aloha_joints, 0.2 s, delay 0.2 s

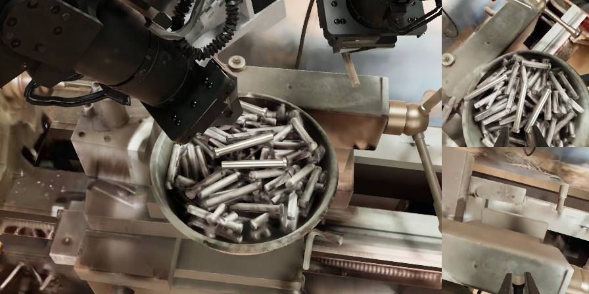R joints 20 103 111 -77 -1 14, 375 -171 245, 32 13 -94, 11 -99 -10, 10. L joints -52 98 108 -65 6 1, 248 -35 295, 28 -51 -81, -83 -55 6, 19. Camera -65 -38 683, 56 1 -83, 0 -100 -2
[-0.905, 1.704, 1.893, -1.142, 0.096, 0.022, 0.20, 0.345, 1.806, 1.931, -1.344, -0.013, 0.251, 0.11]

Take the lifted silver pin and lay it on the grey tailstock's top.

[-0.997, 1.740, 1.903, -1.199, -0.137, 0.198, 0.20, 0.353, 1.816, 1.884, -1.319, 0.072, 0.211, 0.00]
